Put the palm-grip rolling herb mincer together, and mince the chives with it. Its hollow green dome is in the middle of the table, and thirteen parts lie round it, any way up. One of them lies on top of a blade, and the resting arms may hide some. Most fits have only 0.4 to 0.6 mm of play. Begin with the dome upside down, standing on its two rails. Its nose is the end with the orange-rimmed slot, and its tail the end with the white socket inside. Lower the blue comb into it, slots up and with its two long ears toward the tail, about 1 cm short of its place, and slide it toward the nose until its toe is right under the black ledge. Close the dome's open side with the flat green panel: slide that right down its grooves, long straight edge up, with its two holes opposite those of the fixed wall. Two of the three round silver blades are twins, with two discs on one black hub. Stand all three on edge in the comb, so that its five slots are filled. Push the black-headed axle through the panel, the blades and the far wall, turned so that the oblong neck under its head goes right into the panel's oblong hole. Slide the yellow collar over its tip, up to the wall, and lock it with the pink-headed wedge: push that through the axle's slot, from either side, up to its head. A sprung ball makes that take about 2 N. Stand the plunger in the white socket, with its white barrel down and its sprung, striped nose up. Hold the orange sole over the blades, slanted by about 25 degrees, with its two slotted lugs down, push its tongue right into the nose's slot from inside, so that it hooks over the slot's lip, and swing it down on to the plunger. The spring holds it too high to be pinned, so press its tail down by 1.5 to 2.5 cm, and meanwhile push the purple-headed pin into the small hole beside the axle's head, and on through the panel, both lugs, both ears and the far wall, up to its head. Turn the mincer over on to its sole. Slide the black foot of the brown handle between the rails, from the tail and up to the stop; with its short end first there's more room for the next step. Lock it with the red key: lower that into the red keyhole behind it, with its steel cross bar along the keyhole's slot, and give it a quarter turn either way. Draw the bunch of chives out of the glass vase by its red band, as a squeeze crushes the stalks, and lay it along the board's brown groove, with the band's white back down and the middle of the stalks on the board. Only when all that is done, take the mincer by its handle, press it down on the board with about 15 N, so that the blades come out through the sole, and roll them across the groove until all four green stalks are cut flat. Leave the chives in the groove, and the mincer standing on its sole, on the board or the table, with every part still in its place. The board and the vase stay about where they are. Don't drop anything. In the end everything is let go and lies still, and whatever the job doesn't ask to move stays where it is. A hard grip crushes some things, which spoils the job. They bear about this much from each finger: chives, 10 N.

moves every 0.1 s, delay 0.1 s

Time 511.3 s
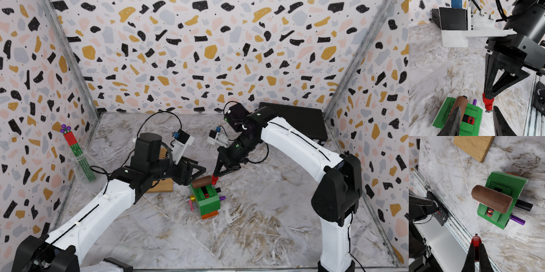C548 R513667355446582481565555553005 L500660357581542541556464425039

R486521503544477488495 L451538459522519506500
R489517508538482491495 L460534457526518503500
R490507512533486494495 L467531457529517501500
R493494518525492499495 L484531466522514500500
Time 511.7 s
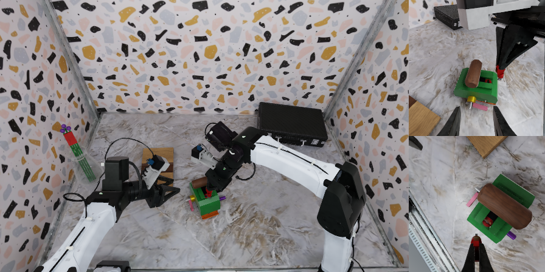C548 R508676349460592497552525582005 L481673347582539541551484415039

R497488520518496501495 L496530477514512499500
R500487518513499502495 L504517488508509499500
R501487514510500502495 L504506495506506498500
R502488511508501502495 L502498498505504498500
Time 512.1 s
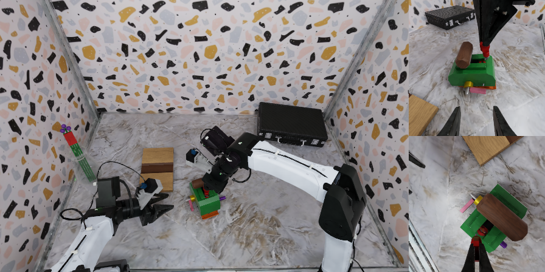C548 R506677351462592506547514587005 L478682341585535539543495410039

R502488510507501502495 L502499497502503498500
R502489508506501502495 L502501496
R501493507504501501495 L501502495
R501499504 L501502496
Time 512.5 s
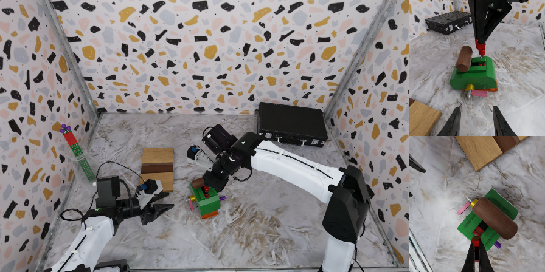C548 R506674353460591511547510588005 L479681341586533539541499409039

R501502502 L500503496
R500502500 L500503497
R500502500 L500503498
R500502500 L500501499
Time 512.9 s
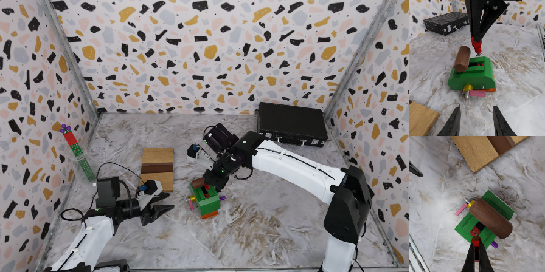C548 R507674354460591513547509588005 L479681340587532538540498408039

R500502499
R500502499
R500502499
R500502499
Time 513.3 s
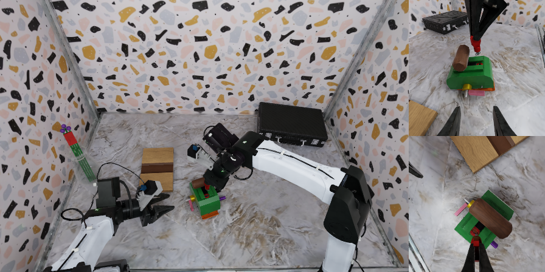C548 R507674354460591513547509588005 L479682340587532537540497408039

R500502499
R500502499
R499505498
R499508498499501501495
R499510497
R498509497501502502495
R496504498502502504495
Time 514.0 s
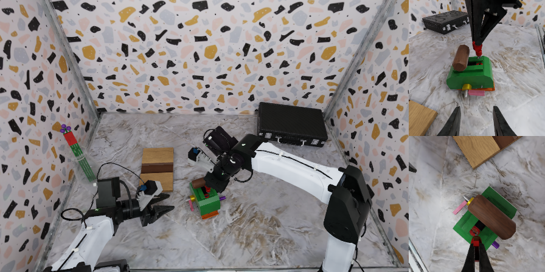C548 R508677353461591512548509587005 L479682340587532537540497408039

R495500499503502505495
R495494501504502504495
R496494500502502503495
R497495499
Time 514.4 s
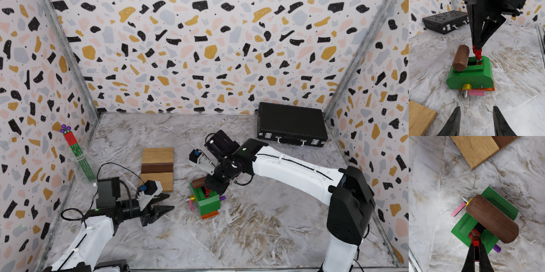C548 R508679353459590514549509587005 L479682340587532537540497408039

R497495499
R497495499
R497495498
R498495499
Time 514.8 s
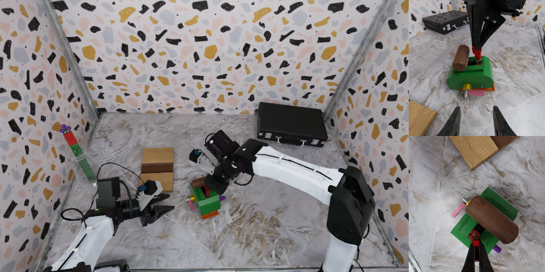C548 R507679353459590514550509586005 L479682340587532537540497408039

R498496499
R500496500
R500497500
hold
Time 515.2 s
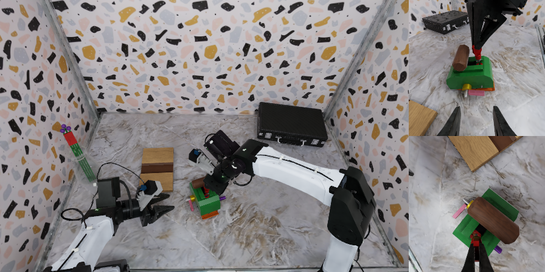C548 R507678353458590515550509586005 L479682340587532537540497408039

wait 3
R499501499501499499495
R498502498501498498495
R498501498501498498495
hold
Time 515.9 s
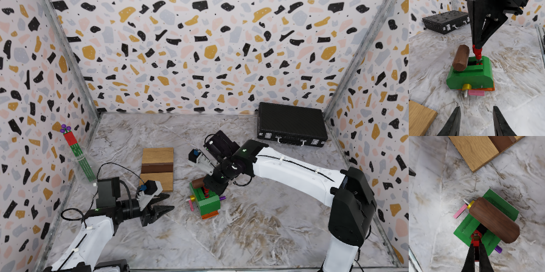C548 R506678352458590515550508586005 L479682340587532537540497408039

hold
hold
hold
R500504500
R500507500500498500495
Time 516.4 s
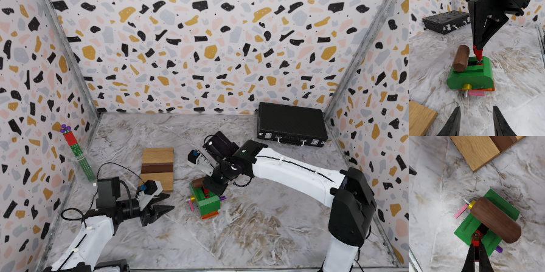C548 R506678352459590516549508587005 L479682340587532537540497408039

R500507500499490501495
R500508500499482502495
R499508498498473503496
R500509498496467503495
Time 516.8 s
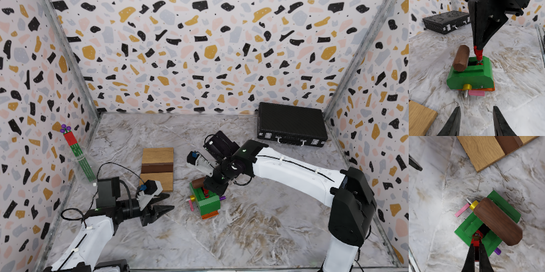C548 R506678352457589513541507591005 L479682340587532537540497408039

R498509497495462503495
R497508494495460504495
R498506491495458505495
R500506488494458505495
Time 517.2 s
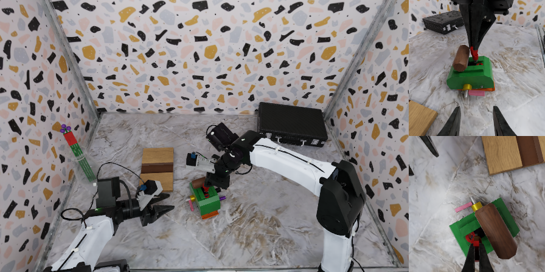C548 R506679354453588497509508599005 L479682340587532537540497408039

R501506487493461505495
R503508486492465504495
R504510484492476502495
R505511484492485501495
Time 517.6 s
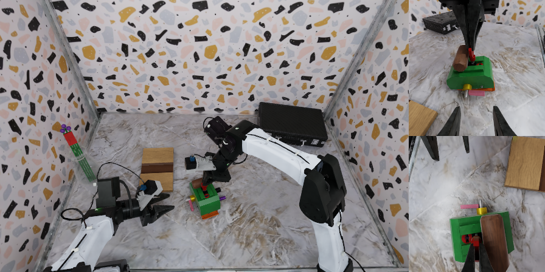C548 R504679354454587481473507596005 L479682340587532537540497408039

R505511485492492500495
R503512489493496500495
R502515490492498500495
R502517490492499500495
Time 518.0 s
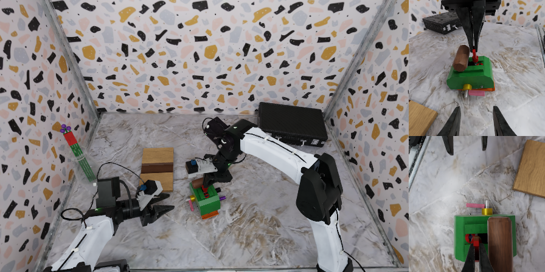C548 R505680353455586477465507593005 L479682340587532537540497408039

R502515491492500500495
R501512493493500500495
R502512493494500500495
R502512493494500499495
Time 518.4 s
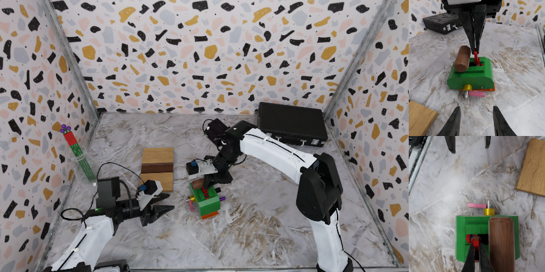C548 R505681352455586475464508593005 L479682340587532537540497408039

R502512493494500499495
R502511495495500499495
R502511495496500498495
R502511495497499497495
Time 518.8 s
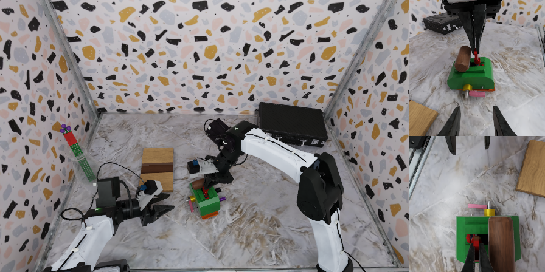C548 R506681352453584473465510593005 L479682340587532537540497408039

R502511495497499497495
R502511495497499497495
R502511495497499497495
R502511495497499497495
R502511496497499497495
R502511496497499497495
R502511495497499497495
R502511496497500497495
R502511496497500497495
R501501499499500498495
R501492502500500500495
R500488502
R500483503
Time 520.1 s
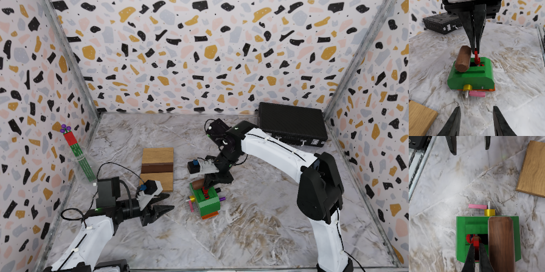C548 R505681352453584473465510593005 L479682340587532537540497408039

R500481503
R500479503
R501482503
R501487502
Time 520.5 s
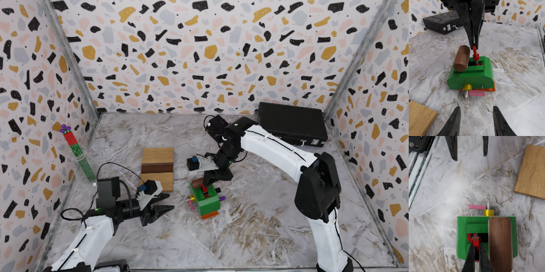C548 R505678353453584473464510593005 L479682340587532537540497408039

R501491501
R500492501
R500491502
R500491503
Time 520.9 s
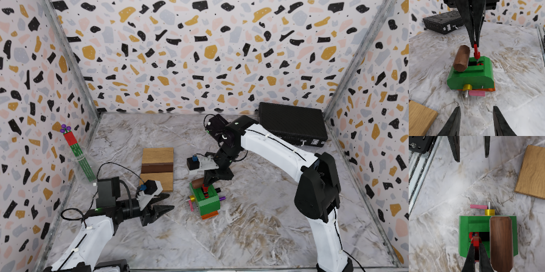C548 R505677352454584472464511593005 L479682340587532537540497408039

R499492503
R499495501
hold
hold
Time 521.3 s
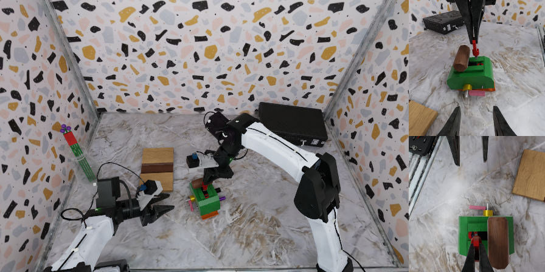C548 R505675353453584473464510593005 L479682340587532537540497408039

hold
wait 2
R499501500500507499495
R499502499500514498495
R500503499500521497495
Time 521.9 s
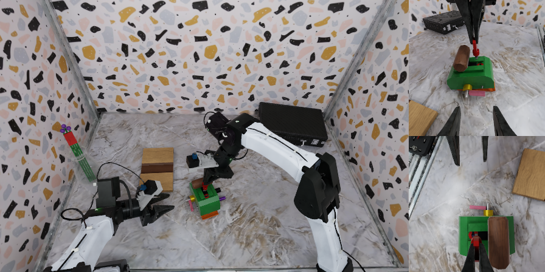C548 R505676353453584473466512593005 L479682340587532537540497408039

R500496500503525498495
R497487503506526499495
R497487505506527499495
R497490508506528499495
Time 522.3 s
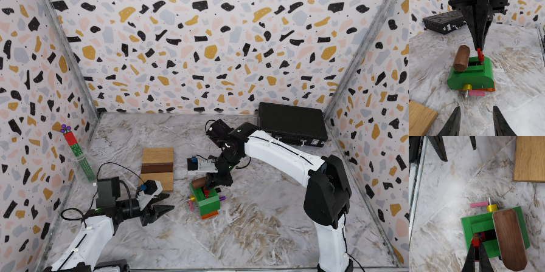C548 R506679350454587482490515598005 L479682340587532537540497408039

R498494509505529499495
R498493508505529499495
R498491508506529499495
R498489509506529499495
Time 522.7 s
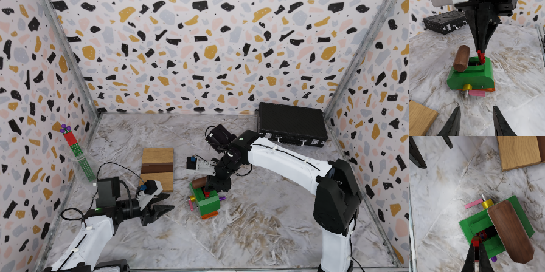C548 R506681350455589492512515598005 L479682340587532537540497408039

R499489509507530499495
R500489509507529500495
R501490509506529500495
R501490509506522501495
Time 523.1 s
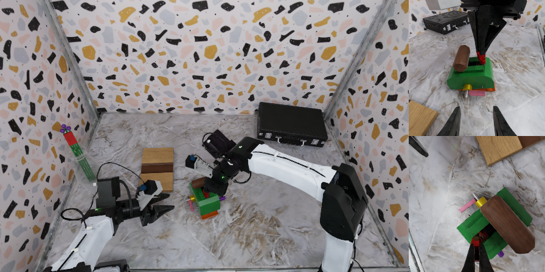C548 R506681350460591506539512591005 L479682340587532537540497408039

R501490509505515502495
R502490508505509502495
R502489506505506502495
R501489506506504502495
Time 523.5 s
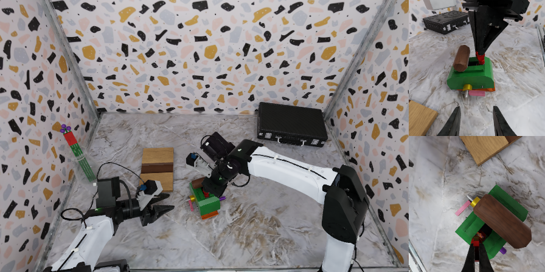C548 R506681351461592509547511587005 L479682340587532537540497408039

R501489505506504502495
R500490504505503503495
R499491503504501503495
R498495503
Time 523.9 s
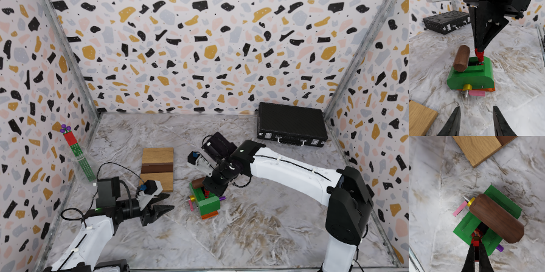C548 R507679352461591514550508586005 L479682340587532537540497408039

R498499501
hold
R500502499
R500502499
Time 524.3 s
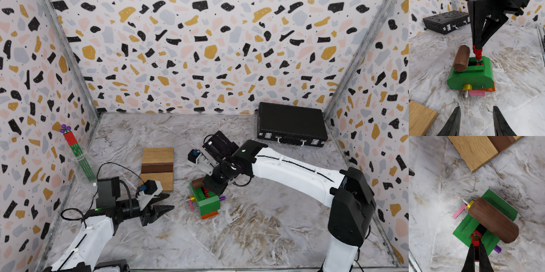C548 R506678352460590516550507586005 L479682340587532537540497408039

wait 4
R500504499
R500508498499497500495
R500508498499489501495
R499506499499480502495
R498503499498471504495
R499504500497466504495
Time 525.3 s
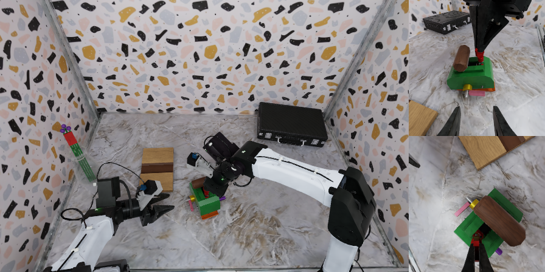C548 R506679351457590512541507591005 L479682340587532537540497408039

R498504499496462504495
R498504496497460504495
R500503493496459505495
R501503491495458504495
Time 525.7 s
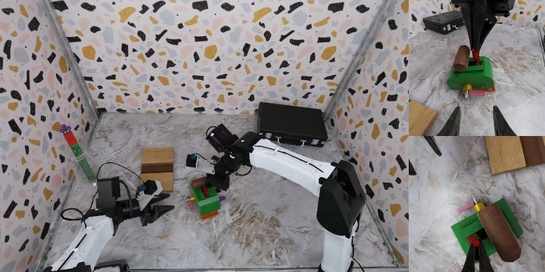C548 R506680353453588496508509599005 L479682340587532537540497408039

R502503490494462504495
R504504489494466503495
R506507486493476502495
R506508486493485501495
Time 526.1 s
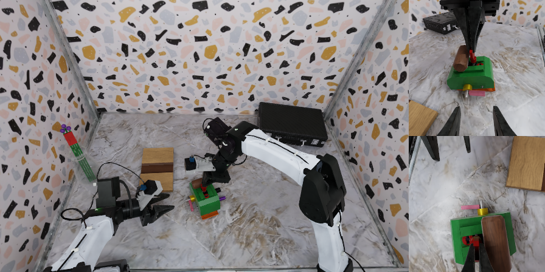C548 R504680354453586480473508596005 L479682340587532537540497408039

R506510486493492500495
R505513488493496499495
R505515489492498498495
R505516491492499498495
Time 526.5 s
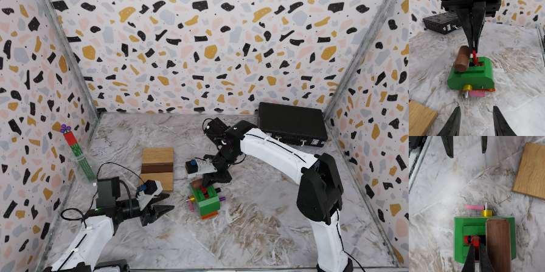C548 R504680353454585476465507593005 L479682340587532537540497408039

R506515492493499497495
R506515492494499497495
R506515493494499496495
R507515493494499496495
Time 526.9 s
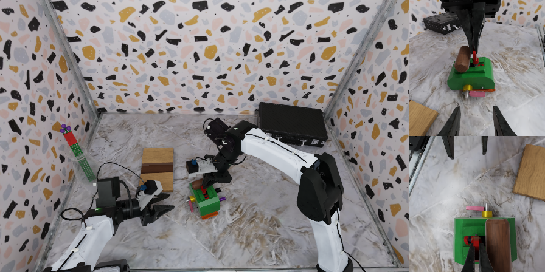C548 R504680353452584475465507593005 L479682340587532537540497408039

R507515493494500496495
R507515493494500496495
R507515493494500495495
R506514493495499495495
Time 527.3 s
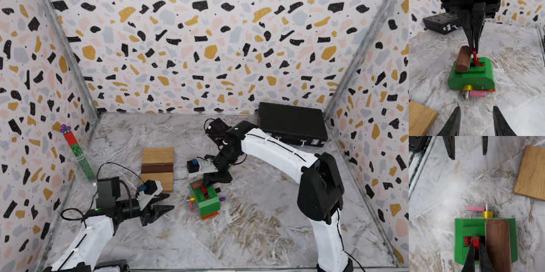C548 R504680352451583474465508593005 L479682340587532537540497408039

R506514493496499495495
R506514493496499495495
R506514493496500494495
R506514494496500494495
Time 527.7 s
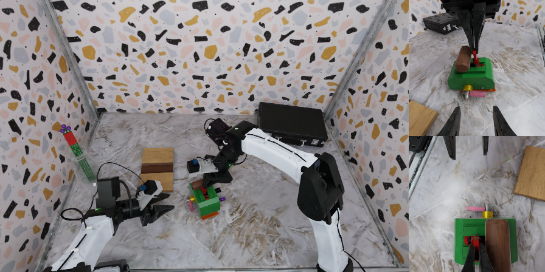C548 R504680352451583474464508593005 L479682340587532537540497408039

R506514494496500494495
R506514494496500494495
R506514494496500494495
R506514494496500494495
R506514494496500494495
R503503498498500497495
R501492501499500499495
R500488502
R501484502
R500484503500500500495
R500483503
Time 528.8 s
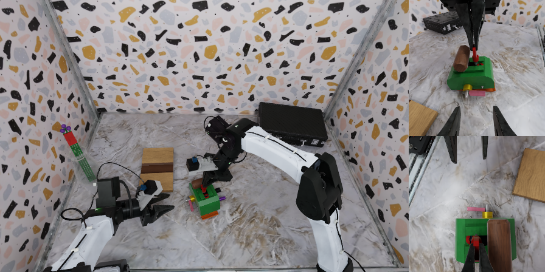C548 R504677353452583474464509593005 L479682340587532537540497408039

R500486503
R500489503
R500494502
R500496502
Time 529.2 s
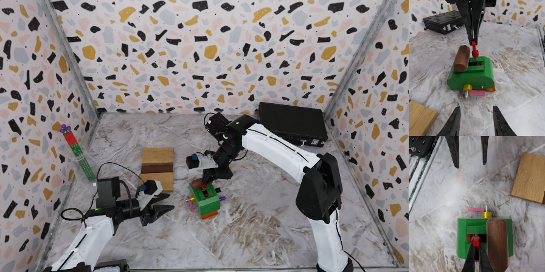C548 R504675353451583474464508593005 L479682340587532537540497408039

R499496503
R499496503
R499496502
R499497501
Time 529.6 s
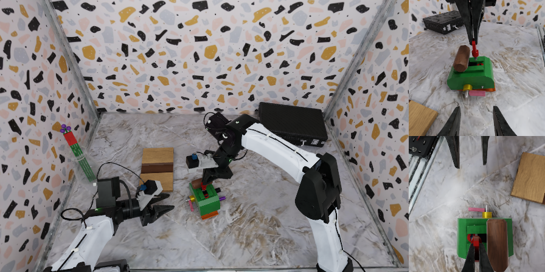C548 R504675353452583474464508593005 L479682340587532537540497408039

hold
hold
hold
hold
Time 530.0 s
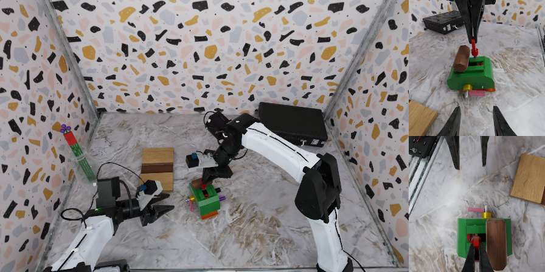C548 R504674353451583474464508593005 L479682340587532537540497408039

hold
R500501500499507499495
R500502499499514498495
R501503499499520497495
R501498500501524497495
R498489502504526499495
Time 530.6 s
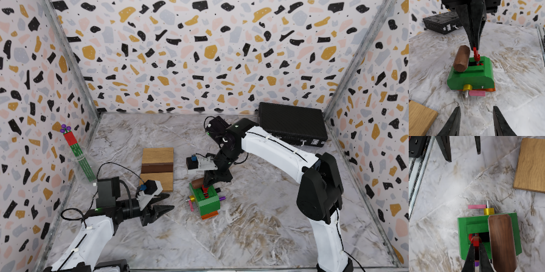C548 R506680352454585476478515596005 L479682340587532537540497408039

R496486503505527500495
R497488504505528499495
R498491506504529499495
R499492506504529499495
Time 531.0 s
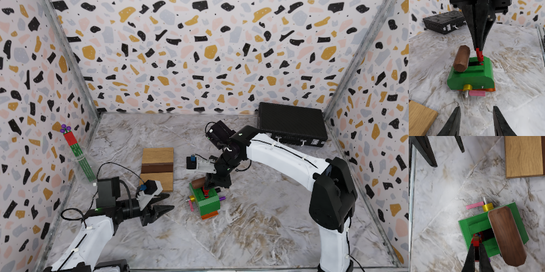C548 R506679351454588487499514599005 L479682340587532537540497408039

R500492506504529499495
R499491506504529499495
R499491506505529500495
R500491506505528500495
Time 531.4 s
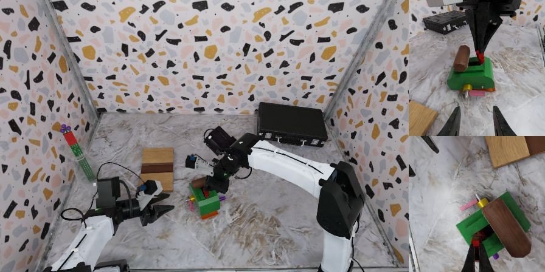C548 R506681351457590499524513596005 L479682340587532537540497408039

R502491506505528500495
R501489506505521501495
R501490506504514502495
R501489505504509503495
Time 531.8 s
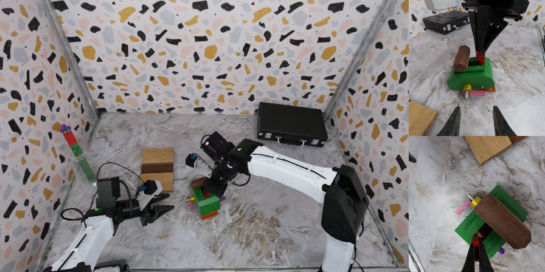C548 R506681351462592509544510589005 L479682340587532537540497408039

R501489505504506503495
R500489504504504503495
R500489503504503504495
R499489502504502504495
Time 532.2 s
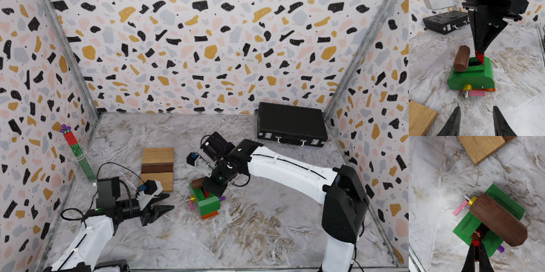C548 R507681351462592511549509587005 L479682340587532537540497408039

R499491502503501503495
R499495502
hold
R499502500
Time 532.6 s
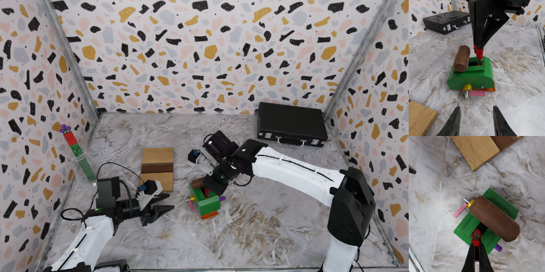C548 R507678352460590515550508586005 L479682340587532537540497408039

R500502499
R500502499
R500502499
R500502499
R500502499
R500502499
R500502499
R500502499
R499505499500499500495
R499508499500498500495
R499508499500489501495
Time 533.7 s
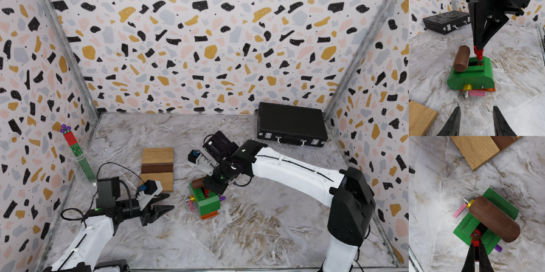C548 R507679352460590515550508586005 L479682340587532537540497408039

R498505500500481503495
R498503500499472504495
R498504500498466504495
R498504500497462504495
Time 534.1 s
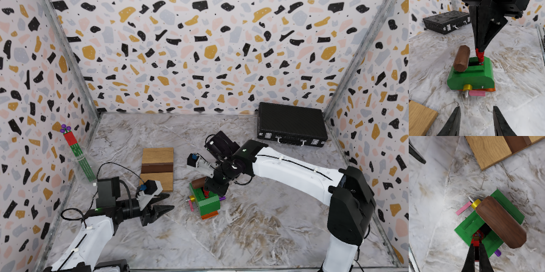C548 R506680351456589508534509594005 L479682340587532537540497408039

R498502497497460505495
R500501494496459505495
R501501492496458505495
R502501491495462504495
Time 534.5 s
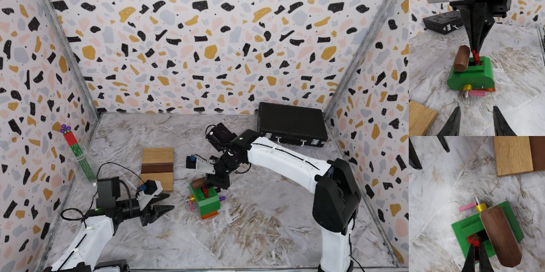C548 R505680353453588491499510600005 L479682340587532537540497408039

R504503488494465504495
R505504487494476503495
R505505486494485502495
R504507486493492501495
